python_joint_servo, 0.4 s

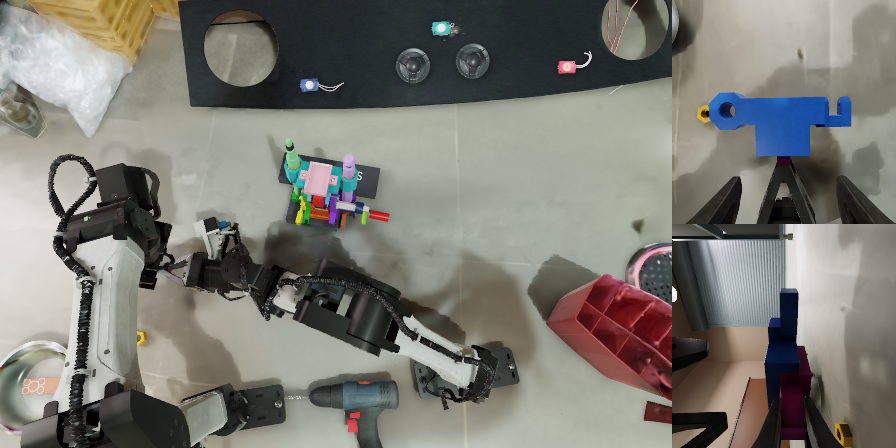R joints 59 143 77 64 -17 89, 280 327 90, 24 97 -2, 0 -2 -100, 16. L joints 9 89 72 -64 -22 -63, 289 339 154, 8 39 -92, 96 -27 -3, 68. Camera 87 17 829, 30 -5 -95, -15 -99 0
right.servo_j([1.025, 2.489, 1.350, 1.121, -0.299, 1.558])
right.gripper.move(0.016)
left.servo_j([0.159, 1.559, 1.259, -1.123, -0.381, -1.105])
left.gripper.move(0.068)

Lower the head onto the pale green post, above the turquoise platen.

right.servo_j([1.024, 2.514, 1.361, 1.159, -0.300, 1.572])
right.gripper.move(0.000)
left.servo_j([0.107, 1.512, 1.112, -0.984, -0.484, -1.149])
